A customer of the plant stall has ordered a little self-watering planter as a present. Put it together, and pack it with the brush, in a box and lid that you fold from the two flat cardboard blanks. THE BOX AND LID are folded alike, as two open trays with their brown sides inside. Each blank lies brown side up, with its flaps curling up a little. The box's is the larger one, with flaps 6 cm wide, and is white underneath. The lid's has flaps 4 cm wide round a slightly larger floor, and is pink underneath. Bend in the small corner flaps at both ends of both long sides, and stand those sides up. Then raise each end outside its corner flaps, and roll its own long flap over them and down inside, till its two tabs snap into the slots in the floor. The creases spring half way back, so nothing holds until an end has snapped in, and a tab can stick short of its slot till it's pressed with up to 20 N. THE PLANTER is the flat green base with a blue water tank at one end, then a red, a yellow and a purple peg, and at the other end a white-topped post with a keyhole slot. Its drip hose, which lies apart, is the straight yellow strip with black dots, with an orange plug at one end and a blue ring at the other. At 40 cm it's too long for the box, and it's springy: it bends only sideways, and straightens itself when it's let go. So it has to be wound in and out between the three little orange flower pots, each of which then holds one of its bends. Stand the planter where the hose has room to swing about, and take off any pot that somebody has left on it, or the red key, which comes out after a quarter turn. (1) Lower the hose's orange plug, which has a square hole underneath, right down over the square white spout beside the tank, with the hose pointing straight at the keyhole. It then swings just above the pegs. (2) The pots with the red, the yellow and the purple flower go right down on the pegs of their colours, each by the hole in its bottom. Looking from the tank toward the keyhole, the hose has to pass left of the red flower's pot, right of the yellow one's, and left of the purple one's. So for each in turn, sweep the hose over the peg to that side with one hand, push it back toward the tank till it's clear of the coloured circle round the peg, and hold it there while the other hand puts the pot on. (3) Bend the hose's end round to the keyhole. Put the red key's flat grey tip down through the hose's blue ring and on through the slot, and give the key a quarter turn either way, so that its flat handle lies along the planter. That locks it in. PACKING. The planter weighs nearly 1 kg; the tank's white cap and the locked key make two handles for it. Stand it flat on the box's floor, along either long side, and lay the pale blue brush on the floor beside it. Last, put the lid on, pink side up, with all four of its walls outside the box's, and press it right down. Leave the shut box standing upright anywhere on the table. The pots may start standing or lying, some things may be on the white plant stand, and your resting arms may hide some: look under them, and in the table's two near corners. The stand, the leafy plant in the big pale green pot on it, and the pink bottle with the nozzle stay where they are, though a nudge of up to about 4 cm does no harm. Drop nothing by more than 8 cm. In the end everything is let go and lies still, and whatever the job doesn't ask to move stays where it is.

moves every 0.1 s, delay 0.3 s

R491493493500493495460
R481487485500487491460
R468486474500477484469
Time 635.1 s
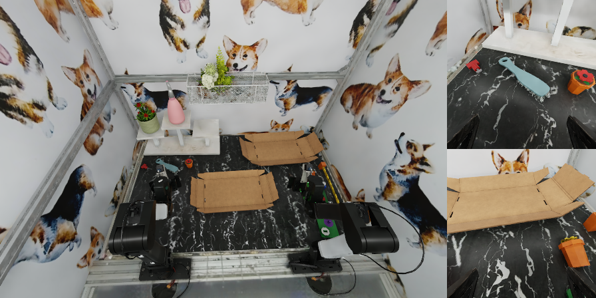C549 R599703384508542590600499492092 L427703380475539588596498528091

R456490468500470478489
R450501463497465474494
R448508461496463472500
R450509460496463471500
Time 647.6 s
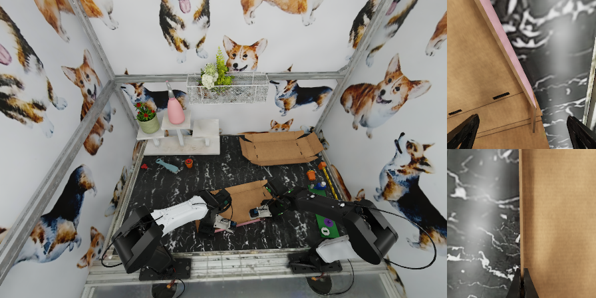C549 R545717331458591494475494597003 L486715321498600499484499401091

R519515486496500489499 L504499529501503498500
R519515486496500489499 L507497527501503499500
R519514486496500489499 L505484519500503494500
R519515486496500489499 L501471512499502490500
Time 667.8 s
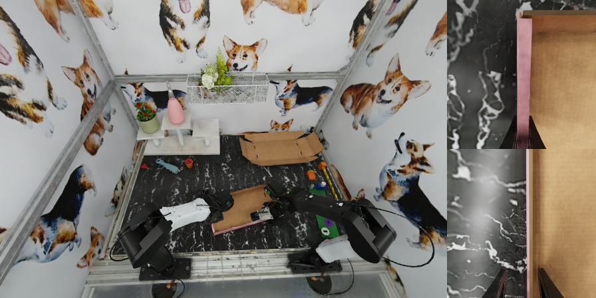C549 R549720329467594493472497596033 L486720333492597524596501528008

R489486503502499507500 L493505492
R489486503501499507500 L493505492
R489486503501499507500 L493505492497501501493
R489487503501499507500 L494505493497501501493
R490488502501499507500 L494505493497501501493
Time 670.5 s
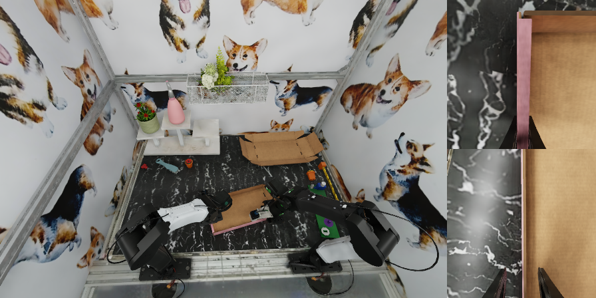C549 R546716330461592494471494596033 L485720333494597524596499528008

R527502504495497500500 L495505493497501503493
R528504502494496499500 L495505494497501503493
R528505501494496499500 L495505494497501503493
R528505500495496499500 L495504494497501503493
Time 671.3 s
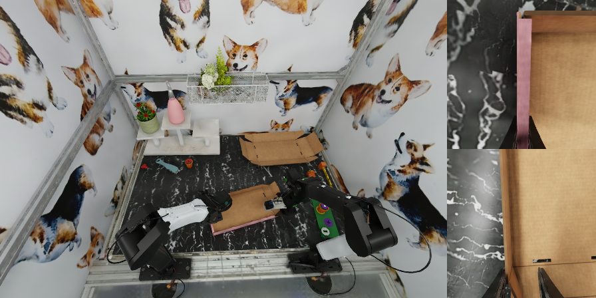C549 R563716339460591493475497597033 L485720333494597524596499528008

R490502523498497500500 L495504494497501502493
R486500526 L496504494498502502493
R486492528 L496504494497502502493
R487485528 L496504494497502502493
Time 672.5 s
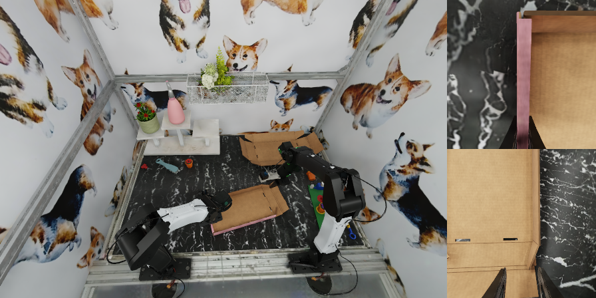C549 R558706373459591494471493595033 L485720333494597524596499529008

R492520517492501498500 L496504494497501502493
R495528502491501498500 L496504494497501502493
R498533488491501498500 L496504494497501502493
R498535487492501498500 L496504494497501502493
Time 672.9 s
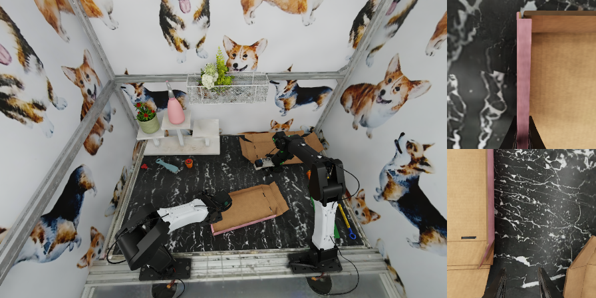C549 R554706389459591495471493595033 L485720333494597524596499529008

R500531479493501499500 L496504494497501502493
R502524472495500499500 L496504494497501502493
R502516467496500499500 L496504494497501502493
R500502469 L496504494497501502493
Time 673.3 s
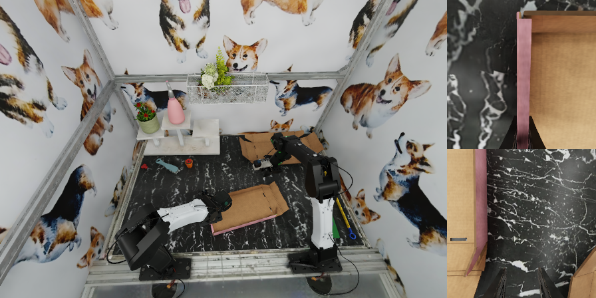C549 R554712389460591491471497596033 L485720333494597524596499529008

R499488472503500500500 L496504494497501502493
R500484469 L496504494497501502493
R504481465 L496504494497501502493
R509479462 L496504494497500502493
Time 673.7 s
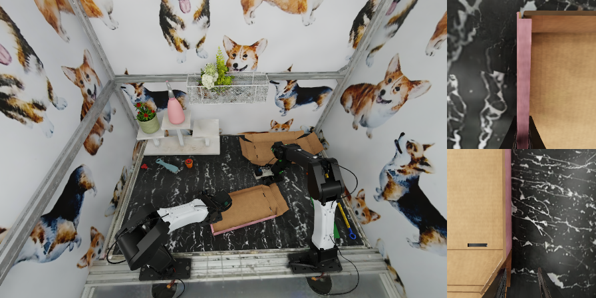C549 R556718379461591487471502596033 L485720333494597524596499528008

R515478463498502500500 L496504494497500502493
R521478462497504500500 L496505494497500502493
R535487472495509502500 L496504494497500502493
R546496482494514504500 L496504494497500502493
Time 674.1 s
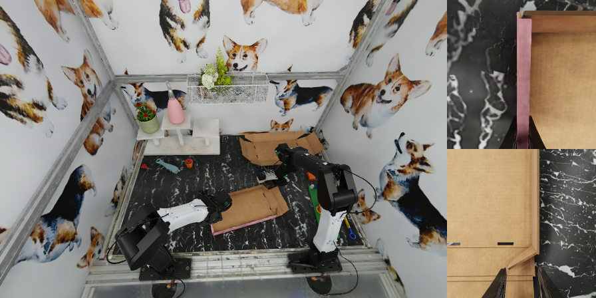C549 R558710371460591490471497596033 L485720333494597524596499528008

R552503490494517506500 L496504494497500502493
R551506491494518507500 L496504494497500502493
R530503490496511506500 L496504494497500502493
R510500490497504504500 L496504494498500502493
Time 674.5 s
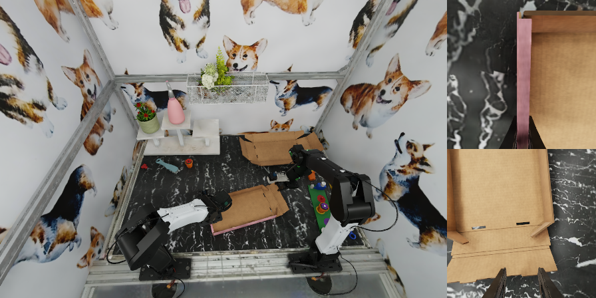C549 R570705366456590495483497598033 L485720333494597524596499528008

R496500489497499503500 L496504494497500502493
R493500489497498502500 L496504494497500502493
R494501489496498502500 L496504494497500502493
R494501489496498501500 L496504494497500502493
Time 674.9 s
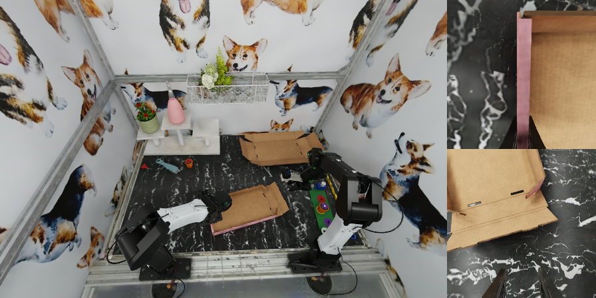C549 R583706367452588501498498600033 L485720333494597524596499528008

R495501489496499501500 L496504494497500502493
R495502490496499501500 L496504494497500502493
R495502490497499501500 L496504494497500502493
R495502490496499501500 L496504494497500502493
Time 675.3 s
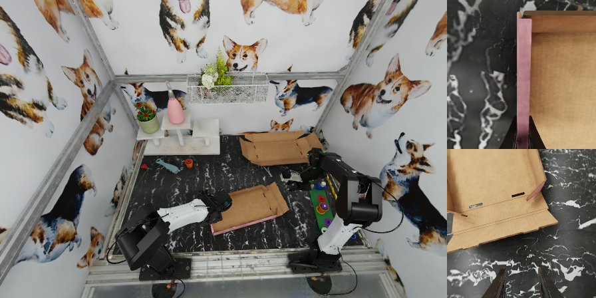C549 R582705367451587500497498600033 L485720333494597524596499528008

R495502490496499501500 L496504494497500502493
R495502490496499501500 L496504494497500502493
R495502490497499501500 L496504494497500502493
R495502490496499501500 L496504494497500502493
R496502490497499500500 L496504494497500502493
R497501491 L496504494497500502493
R497501492 L496504494497500502493
R497501492 L496504494497500502493
R497501492 L496504494497500502493
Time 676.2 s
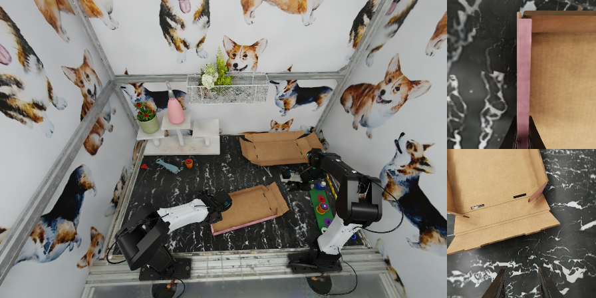C549 R582705366451587500496498600033 L485720333494597524596499528008

R497501492 L496504494497500502493
R497501492 L496504494497500502493
R497502492 L496504494497500502493
R498501494 L496504494497500502493
R500501496 L496504494497500502493
R500501497 L496504494497500502493
R500501498 L496504494497500502493
R500501498 L496504494497500502493
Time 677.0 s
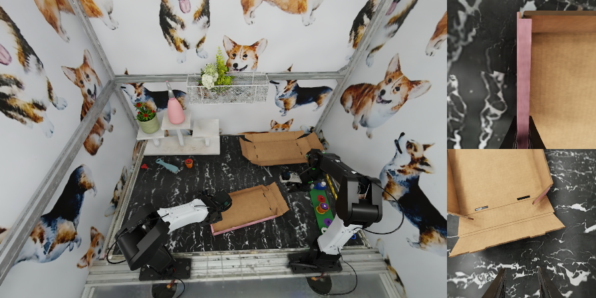C549 R581705365451587498496499600033 L485720333494597524596499528008

R501511497498500501500 L496504494497500502493
R501520496 L496504494497500502493
R501528496499500502500 L496504494497500502493
R502533499 L496504494497500502493
R502536502500501503500 L496504494497500502493
R502537503 L496504494497500502493
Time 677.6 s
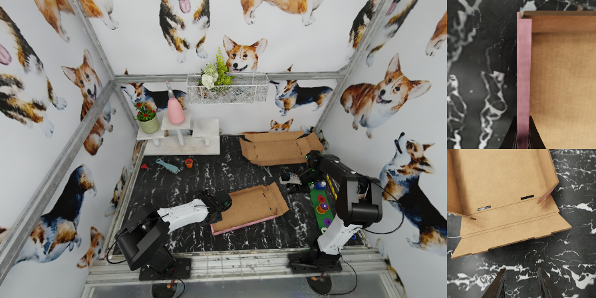C549 R581708363451587497495501600033 L485720333494597524596499528008

R494530502501501503500 L496504494497500502493
R487522500502501502500 L496504494497500502493
R479513500502501503500 L496504494497500502493
R473507499501502502500 L496504494497500502493
